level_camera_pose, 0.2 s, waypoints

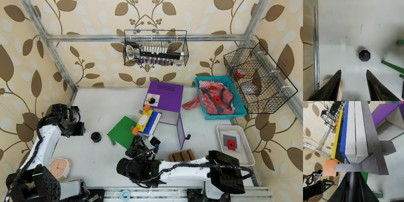R -74 696 335, -12 19 98, 64 76 -7, 20. L -401 760 416, 0 92 38, 100 -1 2, 55. Camera 907, -1 78 63, 100 1 0
R482674334488519598564576493020 L400690354500592538600499502055

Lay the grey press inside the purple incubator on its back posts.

R498684334497533594586549486000 L400690354500592539600499502056
